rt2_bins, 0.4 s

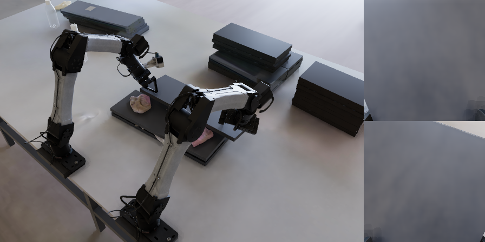R 472 -232 110, 33 35 -88, 43 -88 -19, 93. L 449 192 104, 33 -35 -88, -37 -90 22, 93. Camera -326 -648 937, 56 48 -67, 65 -76 0

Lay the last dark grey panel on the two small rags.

0 106 145 131 133 127 138 8 100 137 131 125 127 132 7
